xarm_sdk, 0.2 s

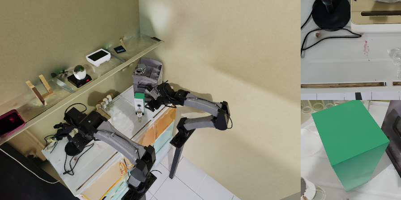R 260 -167 156, 78 12 -61, 14 -99 -1, 88. L 276 262 253, 46 -2 -89, -2 -100 2, 92. Camera -212 374 946, 45 -52 -73, -76 -65 0
right.set_servo_cartesian([260.2, -167.0, 156.3, -178.7, -52.5, 7.3])
right.set_gripper_position(811)
left.set_servo_cartesian([276.1, 262.3, 252.7, 179.0, -27.5, -0.7])
left.set_gripper_position(850)

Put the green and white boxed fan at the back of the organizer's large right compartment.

right.set_servo_cartesian([266.0, -155.8, 182.4, -179.3, -65.9, 20.5])
right.set_gripper_position(814)
left.set_servo_cartesian([276.0, 262.2, 252.7, 179.0, -27.5, -0.7])
